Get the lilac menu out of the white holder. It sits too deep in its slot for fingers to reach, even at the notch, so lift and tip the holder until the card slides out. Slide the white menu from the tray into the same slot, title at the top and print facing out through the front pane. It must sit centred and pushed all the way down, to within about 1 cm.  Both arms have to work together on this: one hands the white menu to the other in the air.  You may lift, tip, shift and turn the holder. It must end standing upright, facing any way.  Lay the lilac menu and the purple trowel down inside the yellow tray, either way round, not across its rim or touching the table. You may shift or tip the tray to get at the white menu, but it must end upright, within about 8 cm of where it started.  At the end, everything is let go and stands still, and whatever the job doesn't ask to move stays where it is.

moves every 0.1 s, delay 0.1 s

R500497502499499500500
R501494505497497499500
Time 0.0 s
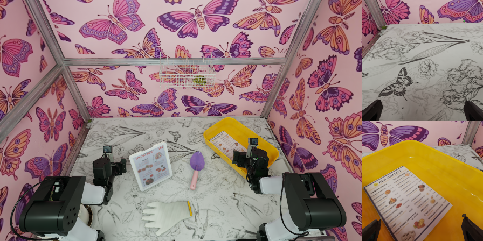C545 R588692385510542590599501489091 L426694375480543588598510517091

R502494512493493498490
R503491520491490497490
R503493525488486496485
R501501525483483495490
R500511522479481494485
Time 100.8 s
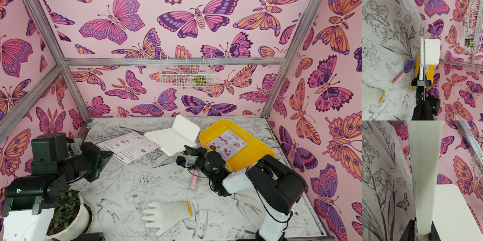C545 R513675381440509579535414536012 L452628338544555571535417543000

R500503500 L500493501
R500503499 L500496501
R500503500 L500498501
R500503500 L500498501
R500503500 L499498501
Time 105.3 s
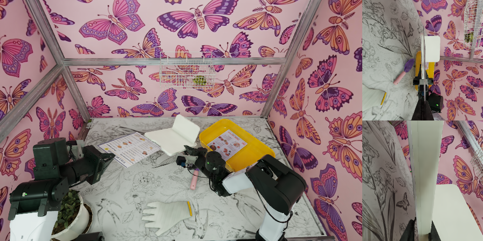C545 R513675381440509580536414536012 L452632338548552571537415538000

R500502499 L500505506499497500500
R499502499 L500508503499497500500
R498502498 L500510499499497500500
R497500497 L501510495
R496499497 L502510493498498500500
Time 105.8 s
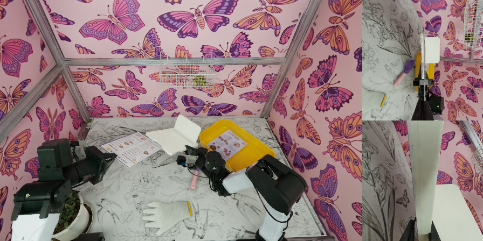C545 R514676382442510581535414536012 L454634338547551572537415537000

R496499497 L504509493498498500500
R496498497 L505508492497497500500
R496498497 L506507492498497500500
R496498497 L504506492498496500500
R497498498 L502507493497495500500
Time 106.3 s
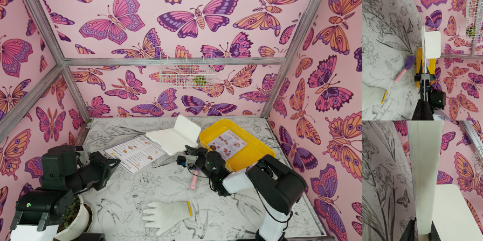C545 R514676381442511581535414537012 L458635334549551571538414535000

R497498498 L502507493497495500500
R497498498 L502508494497495501500
R497498498 L502508494497495501500
R497498498 L500507500496495501500
R497498498 L500506504495496501500
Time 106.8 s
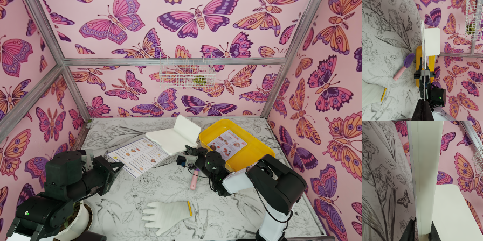C545 R514676381442511581535414537012 L460636332548550572538414535000

R497498498 L501506507495497501500
R498498498 L502504509495498501500
R497498498 L502503510496498502500
R497498498 L501502509496499502500
R497498498 L500501506497499502500
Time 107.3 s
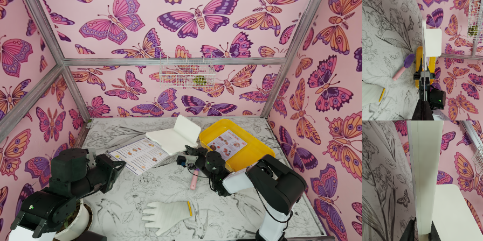C545 R514676381442511581535414537012 L462636334548552571536415538000

R497498498 L499500503
R498498498 L498500501
R498498499 L497500500
R498498499 L497500500
R498498499 L497500500
R498498499 L497500500
R498498499 L497499500
R498498499 L498500500
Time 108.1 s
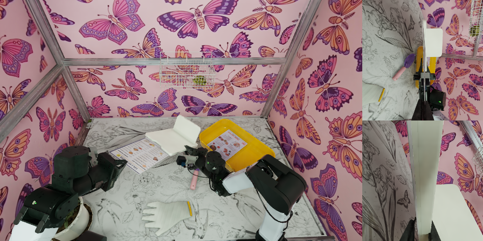C545 R514676381441511580535414537012 L462637335548553570536415539000

hold
hold
hold
hold
L500503504499500501500
L501505508499501500500
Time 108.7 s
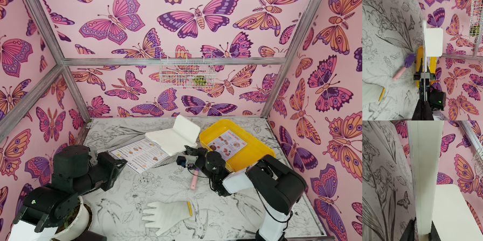C545 R513675381441510580535414537012 L462636335548553570537416539000

L502508512499502499500
L503509514499503498500
L505512518499505497500
R502500501 L506513520499506496500
R503500502 L508514523498508496500
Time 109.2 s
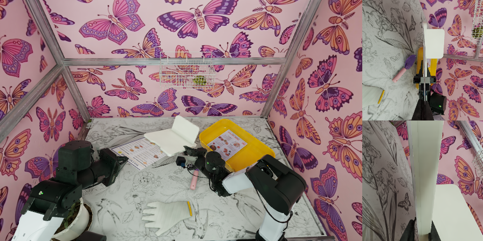C545 R512675380439510579535414537012 L462638340549555568536416541000

R503500502 L509514524498509496500
R503501502 L513516524499509496500
R503501502 L516519524499507496500
R502500501 L521522526500505497500
R502500501 L524524528500504497500
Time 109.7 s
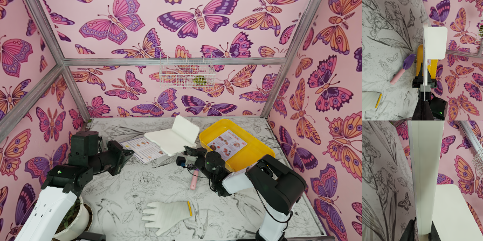C545 R513675380440510579535414537012 L465644350555555562537417541000

R502501502 L527527529500502498500
R502500501 L524526527
R502500501 L516519520
R502501501 L511517518
R502501501 L509516516500498499500
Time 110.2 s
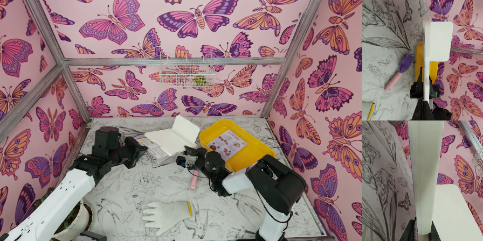C545 R513675381440510579536415538012 L475652360560555559538416540000

R502501501 L509516516
R502501501 L508515513
R502501501 L506512510
R502501501 L505511508
R502502501 L505510507
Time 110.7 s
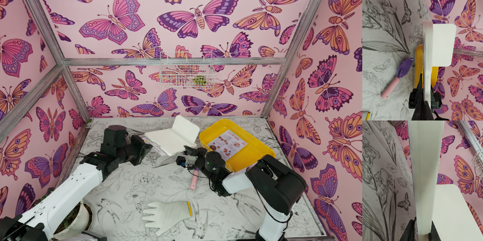C545 R513675381440509579536414537012 L479656366559555559537416540000

R502502501 L505510507
R502502501 L504510506
R502502501 L504510506
R502502501 L503509504
R502502501 L501507502
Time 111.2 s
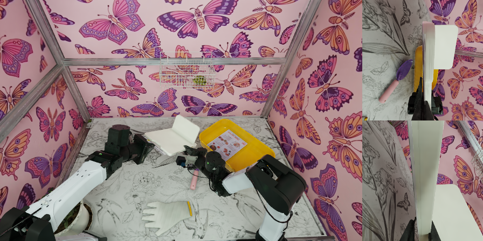C545 R513675381440509579536414537012 L481658368559554560537416540000

R502502501 L500506501
R502502501 L500506500
R501502501 L500506500
R501502500 L500506500
R501502500 L500506500
R501502500 L500506500
R501502500 L500506500
R500502500 L499505500
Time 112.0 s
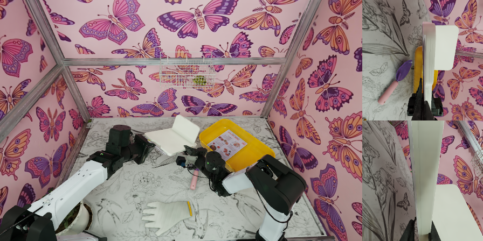C545 R513675381440509580535414536012 L481658369559554560537416539000

L499505500
L499504499
L499504499
R500502500 L499504499
L499504499
L499504499
L499504499
L499504499
L499504499
L499503499
L499502499
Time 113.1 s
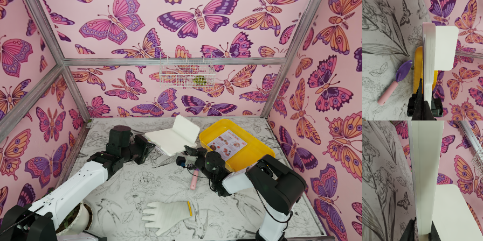C545 R513675381440510580535414537012 L481659369559554560536416540000

L499502499
L499502499
L499502499
L499502499
L500502499
L500502499
L500502499
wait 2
L499502499499501500525
L500501499499501500525
L500500500500501500517
L502495501
L502494502
L502494502
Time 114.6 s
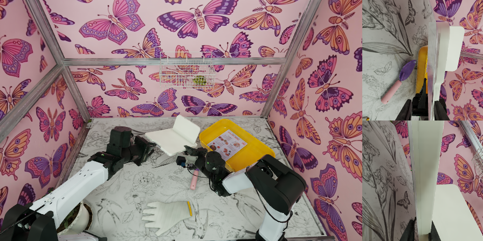C545 R513675381441510580535414537012 L481661368558556559537417542024

L496489496
L490484490
L481476482503501499500
L476466475505502499500
L478464474506503498500
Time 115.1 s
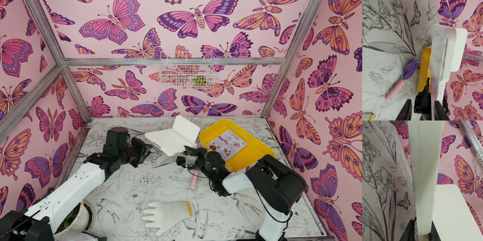C545 R513675381440510579535414537012 L476660365557558559536419545024

L478467474505504499500
L476470474503505499500
L473468474503505499500
L482467480505506499500
R500500499498500501490 L484464478507507499500
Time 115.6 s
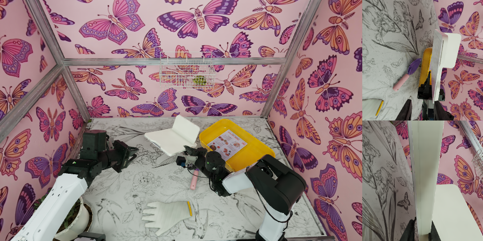C545 R513675381440510579535414537012 L462653356555559560534419548024

R498501498497499502490 L482465476507507499500
R497501497495499502490 L477463475507506499500
R493502494490497505490 L481463476508507499500
R489504490485494507490 L488466477508508499500
R485506486480492509490 L498475483507508499500
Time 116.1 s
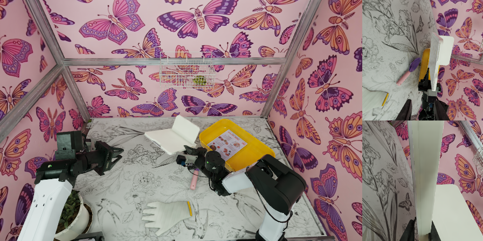C545 R512676381440511579538417541012 L452646350555558560534419548024

R483505482477491510490 L504479488507508499500
R482504481475490511490 L507480492507507500500
R482505480474490511490 L506479496508506500500
R482506479474490511490 L505478498509505500500
R483508478473490511490 L504479499509504500500
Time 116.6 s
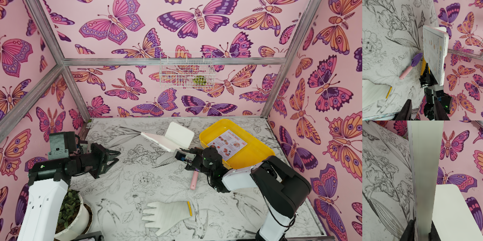C545 R506677377431520569544435562012 L452645346558559557535419548024

R482508477473489511490 L504480500509504500500
R482506477473489511490 L504479500509503500500
R482504477474489512490 L504479500509503500500
R482504477474489512490 L503479500509503500500
R482506477473489511490 L503479500509503500500
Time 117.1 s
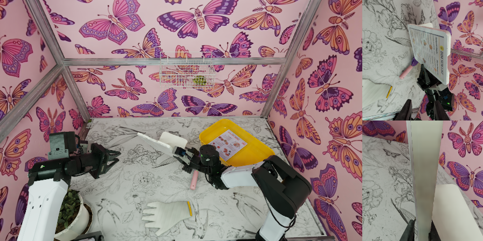C545 R500679372421527555545463581012 L452645346558559557535419548024

R482509477472488511490 L504479500509503500500
R482513477472488510490 L504479500509503500500
R483517476471488509490 L503480500509503500500
R483517476471488509490 L503479500509503500500
R483514476472488510490 L503479500509503500500
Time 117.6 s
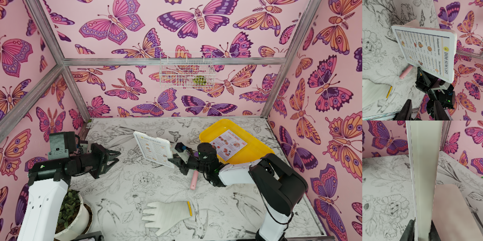C545 R494680366412527539539494592012 L452645346558559557535419548024

R483510477474488510490 L503479500509503500500
R483508478476488510490 L504479500509503500500
R487512481483490508490 L504479500509503500500
R491516485489492505490 L503479500509503500500
R495519487493494502490 L503479500509503500500
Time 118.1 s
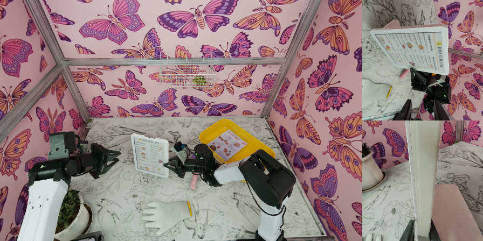C545 R489684361406524524530524592012 L452645346558559557535419548024

R497517489495495501490 L503479500509503500500
R498515489497496500490 L504479500509503500500
R499515489497496499490 L504480500509503500500
R500517489497496499490 L503479500509503500500
R500517488497496498490 L503479500509503500500
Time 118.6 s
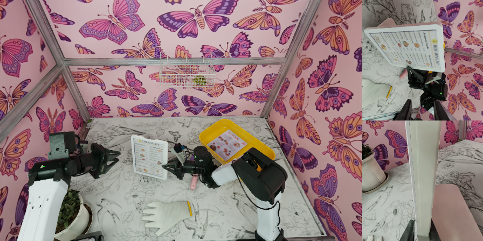C545 R487687361405522523528527592012 L452645346558559557535419548024

R501519488497496498490 L503479500509503500500
R501520488497496497490 L504479500509503500500
R501520487497496497490 L504479500509503500500
R502519487496496497490 L503479500509503500500
R502516487497496497490 L503479500509503500500
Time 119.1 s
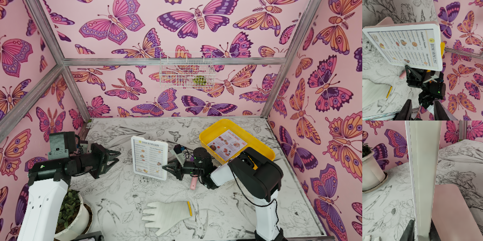C545 R487689361405521522528527592012 L452645346558559557535419548024

R502514487497496497490 L503479500509503500500
R502514487496496497490 L504479500509503500500
R502515487496496497490 L504479500509503500500
R502515487496496497490 L503480500509503500500
R502515487496497496490 L503479500509503500500
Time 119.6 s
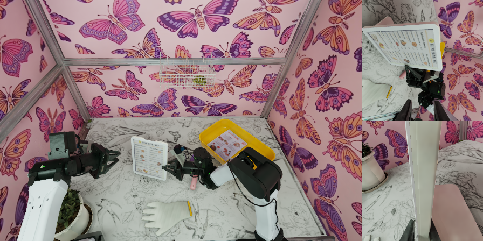C545 R487689361405520522527527592012 L452645346558559557535419548024

R502516487496497496490 L504479500509503500500
R502516487496497496490 L504479500509503500500
R503516487496497496490 L503479500509503500500
R503516488496497496490 L503479500509503500500
R503516488496497496490 L503479500509503500500
R503516488496497496490 L504479500509503500500
R500500500500500500490 L500500500500500500500
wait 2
L501496500
L501495500
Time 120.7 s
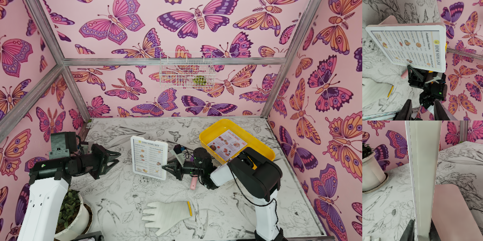C545 R487688361404520522527526593012 L451647346558560555535421550024

R500502499 L500498500501500500500
R500502499 L500500500
R500502499
L501497501
L500495501
